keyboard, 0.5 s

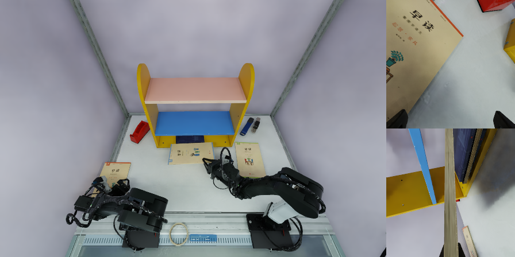R 69 754 398, -63 24 74, 7 96 -26, 8. L -366 812 279, -2 64 77, 71 -53 46, 85. Camera 894, 1 77 64, 100 -1 0

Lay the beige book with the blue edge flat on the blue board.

R> a2 r57 w3 i4 q1 j2 x8 L> a38 f7 s20 q5 j4
